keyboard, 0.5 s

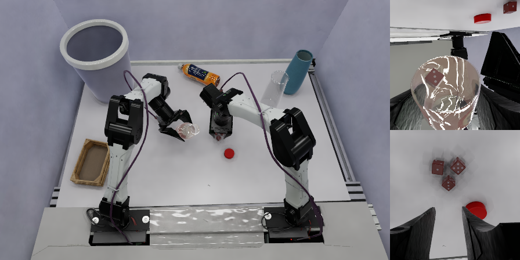R 99 898 491, 2 98 21, 100 0 -10, 35. L -30 848 468, 61 61 -49, 66 -6 75, 60. Camera 956, 0 87 50, 100 0 0

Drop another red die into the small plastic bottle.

R> r1 s1 L> x3
